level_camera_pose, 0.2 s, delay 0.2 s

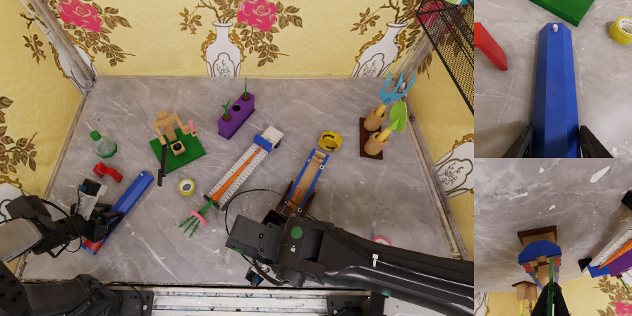R 87 599 160, 10 85 51, -82 -22 52, 4. L -356 701 225, 45 70 56, 86 -16 -49, 48. Camera 726, -2 87 49, 100 2 0
R522650290510585551418478552004 L411675306545570556586484451048

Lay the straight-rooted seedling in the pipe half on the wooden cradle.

R523650290512585551417480552001 L411675306545570556586484451003
